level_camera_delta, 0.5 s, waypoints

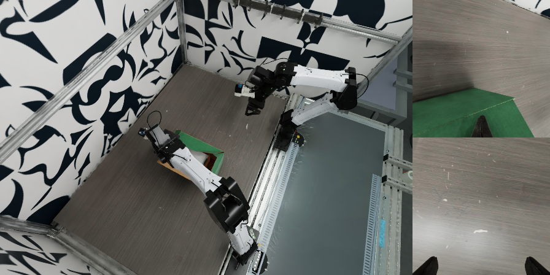R 208 784 624, -33 94 10, 28 0 96, 84. L -165 773 435, -17 75 64, 46 -52 72, 0. Camera 944, 0 87 50, 100 0 0

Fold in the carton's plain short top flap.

R500500500500500500499 L533500494506500504500
